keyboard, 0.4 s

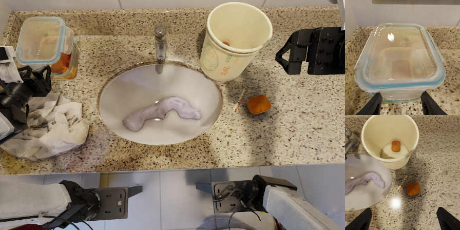R 259 264 224, -2 81 58, 100 -1 4, 91. L -405 455 319, 1 33 94, 100 -2 0, 56. Camera 564, 2 94 35, 100 -2 0

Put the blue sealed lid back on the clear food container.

L> x12
